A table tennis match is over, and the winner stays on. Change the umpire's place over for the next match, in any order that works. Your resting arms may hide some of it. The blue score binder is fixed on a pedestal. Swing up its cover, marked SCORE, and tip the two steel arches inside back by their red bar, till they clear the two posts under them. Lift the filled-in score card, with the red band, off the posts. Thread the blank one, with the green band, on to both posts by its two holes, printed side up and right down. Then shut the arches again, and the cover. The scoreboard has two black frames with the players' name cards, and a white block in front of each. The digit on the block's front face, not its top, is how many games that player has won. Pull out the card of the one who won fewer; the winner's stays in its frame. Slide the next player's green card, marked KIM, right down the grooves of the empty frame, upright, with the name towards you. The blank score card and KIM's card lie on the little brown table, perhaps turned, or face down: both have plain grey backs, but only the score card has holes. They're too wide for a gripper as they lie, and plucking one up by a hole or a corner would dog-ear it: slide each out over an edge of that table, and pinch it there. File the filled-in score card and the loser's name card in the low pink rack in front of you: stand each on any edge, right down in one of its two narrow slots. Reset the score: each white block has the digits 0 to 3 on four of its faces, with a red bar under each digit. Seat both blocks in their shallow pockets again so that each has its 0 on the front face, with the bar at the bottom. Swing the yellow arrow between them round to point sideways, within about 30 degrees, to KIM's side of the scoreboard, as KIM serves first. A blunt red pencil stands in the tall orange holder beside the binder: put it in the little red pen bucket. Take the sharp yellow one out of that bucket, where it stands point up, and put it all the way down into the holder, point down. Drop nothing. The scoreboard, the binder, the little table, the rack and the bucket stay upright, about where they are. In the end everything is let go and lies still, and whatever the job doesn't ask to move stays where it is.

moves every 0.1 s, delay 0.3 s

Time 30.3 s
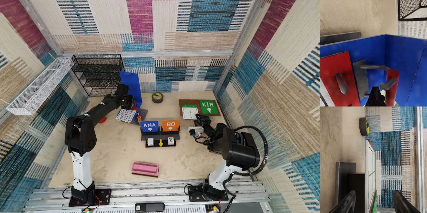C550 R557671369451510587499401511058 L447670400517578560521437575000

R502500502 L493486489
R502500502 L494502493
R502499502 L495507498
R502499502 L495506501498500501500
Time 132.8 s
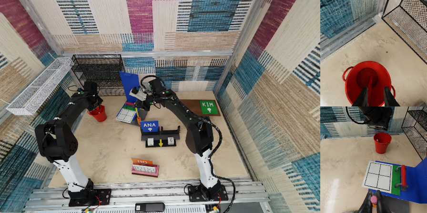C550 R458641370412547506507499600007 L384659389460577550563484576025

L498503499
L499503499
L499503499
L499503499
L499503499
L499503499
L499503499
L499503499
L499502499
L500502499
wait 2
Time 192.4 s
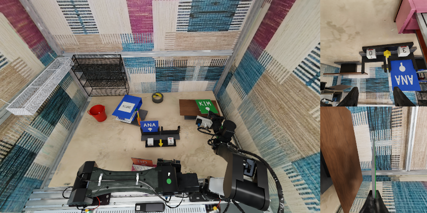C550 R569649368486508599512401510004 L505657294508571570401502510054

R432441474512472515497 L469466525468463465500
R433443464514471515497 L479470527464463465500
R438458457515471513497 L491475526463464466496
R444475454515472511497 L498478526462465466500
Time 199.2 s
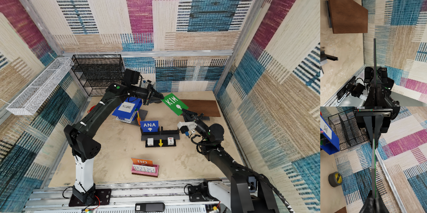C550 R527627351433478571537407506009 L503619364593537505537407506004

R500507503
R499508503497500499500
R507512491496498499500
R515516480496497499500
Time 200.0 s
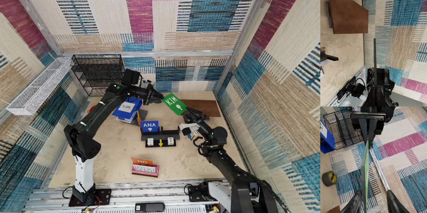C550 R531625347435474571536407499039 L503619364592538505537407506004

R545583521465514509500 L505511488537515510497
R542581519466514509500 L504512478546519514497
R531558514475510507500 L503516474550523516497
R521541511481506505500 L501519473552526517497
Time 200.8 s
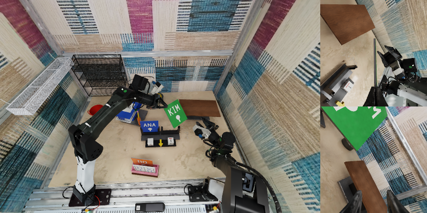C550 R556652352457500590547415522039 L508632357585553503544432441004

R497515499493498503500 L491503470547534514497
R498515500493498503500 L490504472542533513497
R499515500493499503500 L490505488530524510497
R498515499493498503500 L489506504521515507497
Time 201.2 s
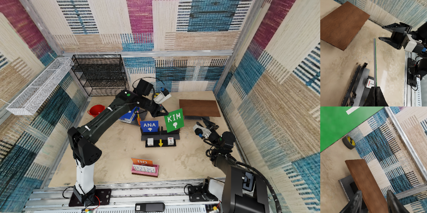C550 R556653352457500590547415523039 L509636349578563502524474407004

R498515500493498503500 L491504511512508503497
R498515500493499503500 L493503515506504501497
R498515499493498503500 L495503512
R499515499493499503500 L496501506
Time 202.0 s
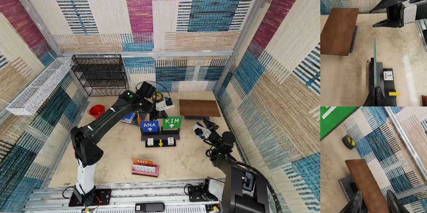C550 R556653353457500590547415523039 L507641350573569503503501400004

R498515499493498503500 L497497497
R498515499493498503500 L497498497
R498515499493498503500 L497497497
R497515499493498503500 L498497497
R497515499493498503500 L498497497
R498514499493498503500 L497498497
R498513499494499503500 L497497497
R498513499494499502500 L498497497
R498513499494498502500 L498497497
R499513499494499502500 L497498497
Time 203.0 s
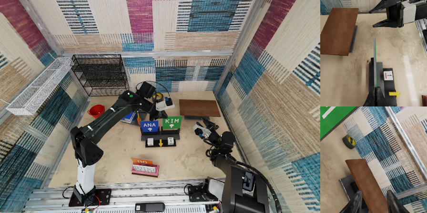C550 R556653353457501590547415523039 L507641350573569503503501400004

R498512499494499502500 L497497497
R498512499494498502500 L497498497
R499512499495498502500 L498497497
R499511499495499502500 L497497497
R498510500495499502500 L497498497
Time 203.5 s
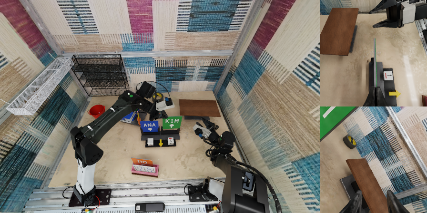C550 R556654353457501590548415524039 L507641350573569503503501400004

R498510499496499502500 L497498497
R498510499496498502500 L497497497
R499510499495499502500 L498498497
R498509499496498502500 L498498497
R498509499496499502500 L497497497
R498509499496498502500 L497498497
R498509499496499502500 L497497497
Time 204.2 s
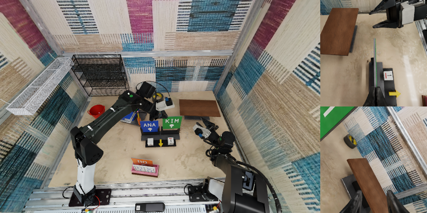C550 R556654353457502590548416524039 L507641350572569503503501400004

R498509499496499502500 L498498497
R498509499496499502500 L494491496501499501497
R499509499496499502500 L490485495503499502497
R499509499496499502500 L492490496501500502497
R499509499496499502500 L495493498500500500497
R498509499496499502500 L498496500499501499497
R498509499496499502500 L499500501
R498509499496498502500 L499500504
R499509499496499502500 L499500506
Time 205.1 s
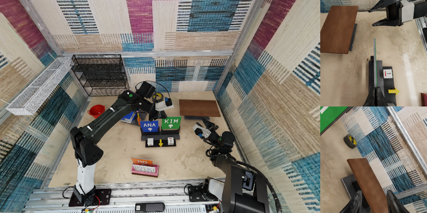C550 R556654353457502590548416524039 L506641349571570503503501400004

R499509499496499502500 L499500508
R498508499496499502500 L498499509
R498508499496499502500 L498498507
R498508499496499502500 L497497505
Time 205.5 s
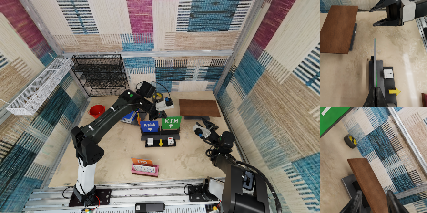C550 R556654353457502590548416525039 L507642350571570502503501400004

R499508499496499502500 L497497505
R499508499496499502500 L498496506
R499507499496499502500 L498497505
R498507499497499501500 L498499502
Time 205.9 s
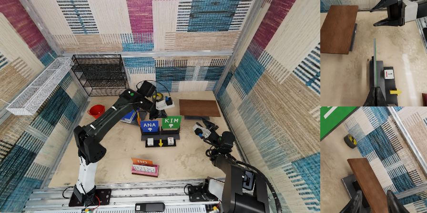C550 R556655353457502590548416525039 L507642351571570502502500400004

R498507499497499501500 L498499501
R499506499497499501500 L498499501
R499506499497499501500 L498499501
R499506499497499501500 L498499501
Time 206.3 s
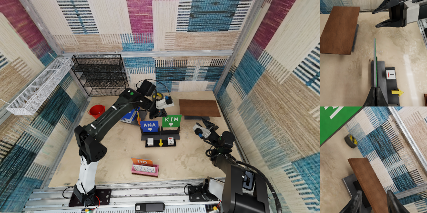C550 R556655353457503590548416526039 L507641353572570502502501400004

R498505499 L498499501
R498505499 L498499501
R499505499 L498499501
R499504499 L498499501
R499504499 L498499500
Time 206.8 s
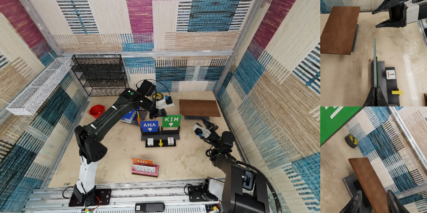C550 R556655353457504590549417526039 L507641353572570502502501400004

R498504499
R498504499
R498504499
R498504499
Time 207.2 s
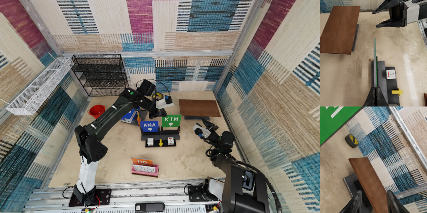C550 R556655353457504590549417526039 L507641353571570502503501400004

R498504499
R498504499
R498504499
R498504499
R498504499
R499503499
R499503499
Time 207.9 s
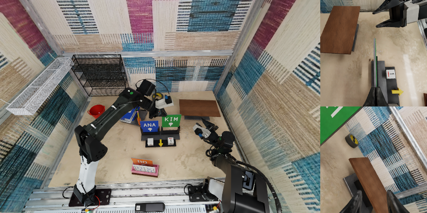C550 R556656353457504590549417527039 L507641353572570502503500400004

R499503499
R498503499
R498503499
R498503499 L501498498502499499497
R498503499 L502497495503498499497
R498503499 L502496495503498499497
R498503499 L501491495505498499497
R499502499 L499489495505498499497
R499502499 L500492496504498499497
R499502499 L500494497504498499497
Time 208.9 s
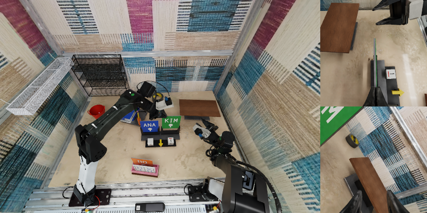C550 R556656353457504590549417527039 L507644353571570501503499400004

R498502499 L500495497503498499497
R498502499 L500496497503498499497
R499502499 L500495497504498499497
L500494497504498499497
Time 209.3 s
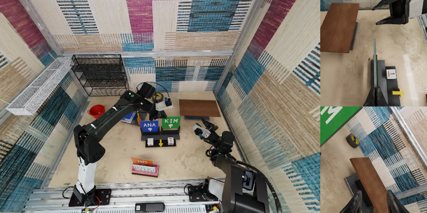C550 R556656353457504590549417527039 L507646353572570502503500400004

L500495497504498499497
R499502499 L500495497503498499497
R499502499 L500495497503498499497
R499502500 L500495497503498499497
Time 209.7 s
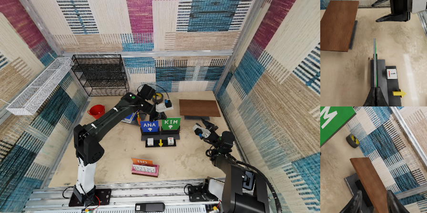C550 R556656352457504590549417527039 L507648353572570502503500400004

L500495497503498499497
L500494497503498499497
L500495497503498499497
L500496497503499499497
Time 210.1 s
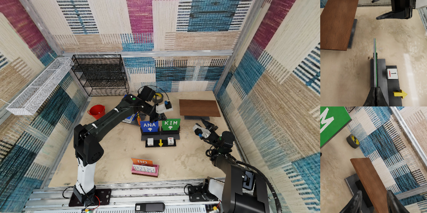C550 R555656352456504590549417528039 L507651353572570502503500400004

L500495497504499499497
L500495497504499499497
L500496497504499499497
L500495497503499499497
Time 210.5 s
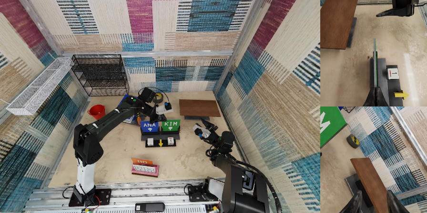C550 R555656352456505590549417528039 L507653353571570502503500400004

L500498497503498499497
L501501497503498500497
L501502498
L501505498
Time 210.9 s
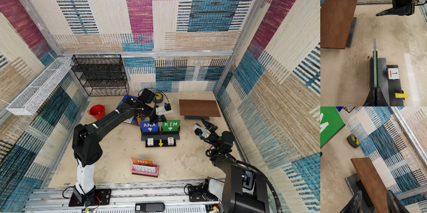C550 R555656352456505590549417528039 L507654353572569503503501400004

L501508498
L501510498
L501513498
L500500500500500500497
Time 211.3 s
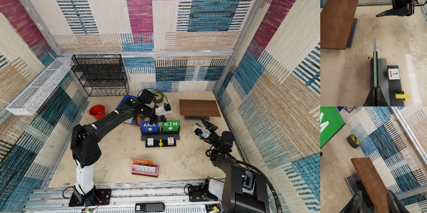C550 R555656352456505590549417528039 L506654352573568504503502400004

hold
hold
L502501499
L502501499
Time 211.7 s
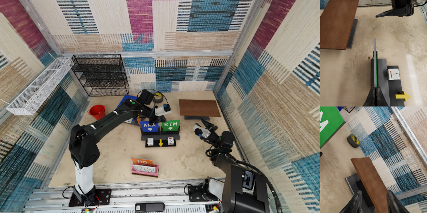C550 R555656352456505590549418528039 L506654352573568504503503400004

L502501499
R495502497495499501500 L502501499500500500527
R489505495490498503500 L502501499500500500527
R484506490485497504500 L502501499500500500519
R481505487482497504500 L502501499
R480507482478499504505 L502501499
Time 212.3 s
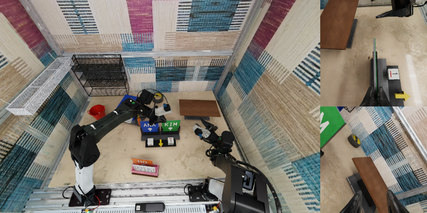C550 R555658352456507590550419531039 L506654352573568504503503400020

R479511479475500503505
R477517475471501502506 L490487497501500500500
R475522473467503501500 L480473493502501499500
R469530475462504496505 L465462499503498499500
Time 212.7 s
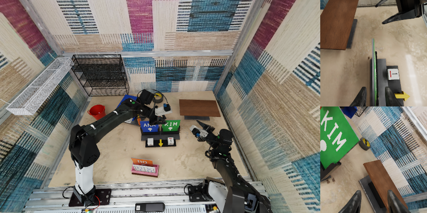C550 R548657347451518585550426544042 L506654352573568504503503400029

R465535476460505491500 L453450506505495498500
R463534482463505485505 L440447523508489499500
R465530486467507480500 L435452533510484500500
R462528487471507475506 L434462538511482501500
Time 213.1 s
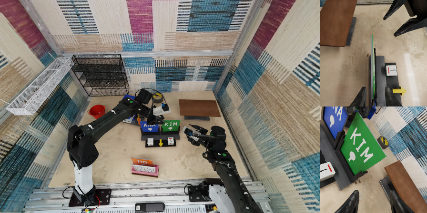C550 R533660339447545572545443568050 L500649353573568505505502400029

R458524486475506472505 L435469541511481501500
R457516483478503470508 L435472542511481500500
R459512480478501469505 L435472543511481499500
R465505484480499470506 L439472537513482498500
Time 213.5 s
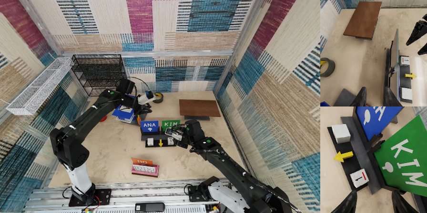C550 R517669334456574551532459586056 L482638364572566521521509403029

R471500486481497471500 L444471532514484498500
R471501494485494474500 L457474521513488499500
R469503499488490476500 L467480513510490500500
R473513500491490480500 L481487506507494500500
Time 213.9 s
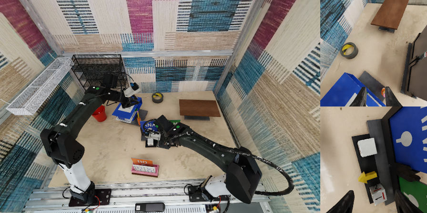C550 R495672330479594529514474596065 L460634379567562541541516410029

R479519500494490483500 L490491502505496501500
R495524500496494488500 L495493501503498501500
R503524503498497492500 L496495500
R508520503499498495500 L496495500
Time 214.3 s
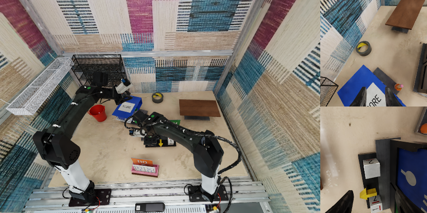C550 R482674333492598520503481598065 L454631383565559548546520414029

R507520501500498496500 L496495500
R506516502500499496500 L496494500
R505510503 L496494500
R502503504501499499500 L496494500
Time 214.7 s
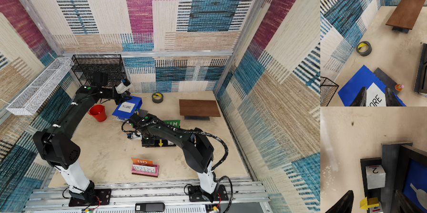C550 R481681332498599516497484599065 L454631383565559548546520414029

R502499504 L496495500
R502500503 L496495500
R503500503 L496495500
R503500503 L496495500
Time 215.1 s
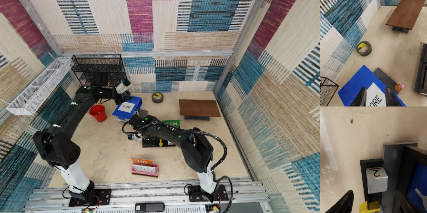C550 R481682332498599516497484599065 L454631383565559548546520414029

R503500503 L496495500
R503500502 L496495499
R503500502 L497495499
R503500502 L497495499
R502500502 L497495499
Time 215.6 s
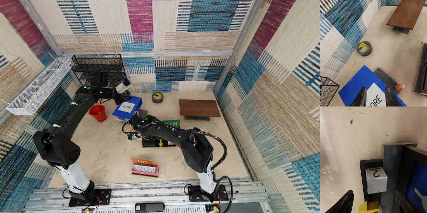C550 R481682333498599516497484599065 L453631383565559549546521414029

R502500502 L497495499
R502500502 L497495499
R502500502 L497495499
R502500502 L498496499
R502500502 L498499499
R502500502
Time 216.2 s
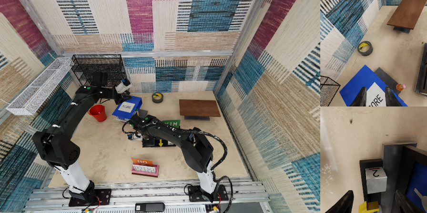C550 R481682333498599516497484599065 L453630383564558550547522414029

R502500502 L499502500
R502500502
hold
hold
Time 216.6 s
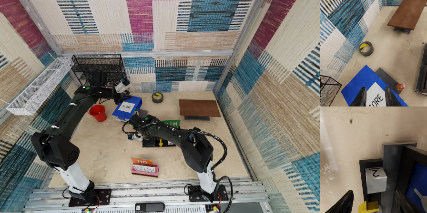C550 R481682333498599516497483599065 L453630383564558551547523415029

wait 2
R502507500500501499500
R505515500499501498500
R506518500499501497500
R507520500499501497500
R506519500
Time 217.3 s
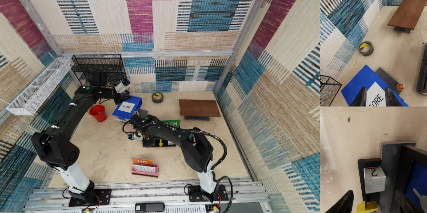C550 R481683334499599517496483598065 L453630383564558551547523415029

R504518500
R504517499
R504517499499500499500
R504514498
